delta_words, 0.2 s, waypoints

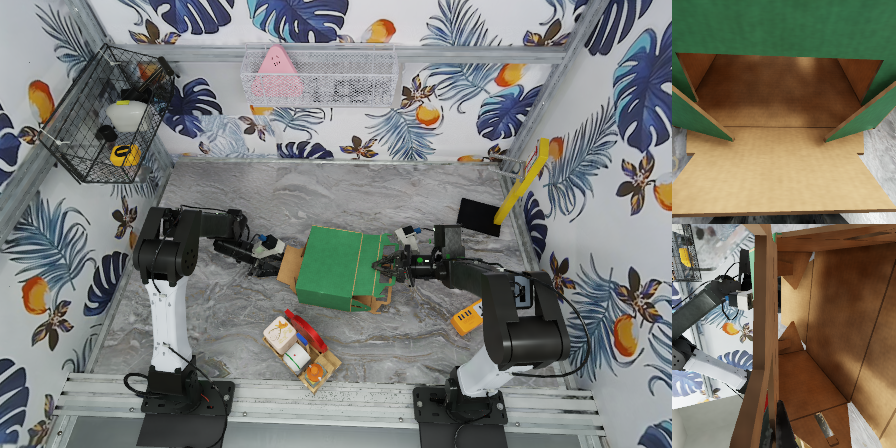R 92 785 405, -95 28 16, 28 96 -5, 3. L -153 890 459, 88 43 -18, -18 -4 -98, 41. Camera 903, -1 83 56, 100 1 0

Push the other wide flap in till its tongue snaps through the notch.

R left 3 down 7 near 4 tipnear 3 cw 1 tipright 3 close 3 L right 8 up 29 away 2 tipaway 2 tipleft 1 close 1
